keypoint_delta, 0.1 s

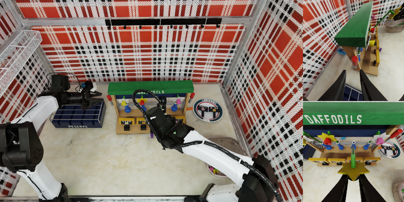R 39 651 442, -1 60 80, 100 -1 2, 24. L -259 651 566, 82 42 38, 32 22 -92, 33. Camera 877, -1 77 64, 100 1 0

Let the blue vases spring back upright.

R500500500524500501476501500 L506503504503501492501500501
